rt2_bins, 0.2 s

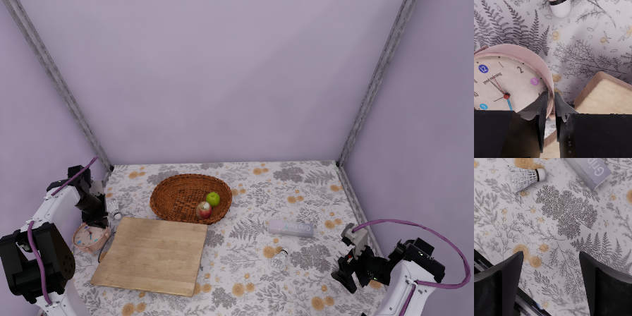R 191 -363 162, 58 50 -64, 65 -76 -2, 69. L 383 426 101, 25 6 -97, 31 -95 2, 8. Camera -75 -62 885, 71 0 -71, -2 -100 -1

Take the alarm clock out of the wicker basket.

0 128 128 128 128 128 128 46 128 128 107 128 127 128 255
